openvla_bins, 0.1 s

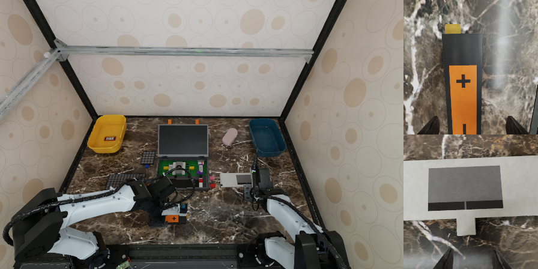R 223 254 883, 0 19 98, 100 1 0, 40. L -145 334 792, 22 64 73, 4 75 -67, 62. Camera 875, 2 -65 -76

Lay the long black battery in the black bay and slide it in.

128 128 128 128 128 128 111 128 128 128 128 128 128 171
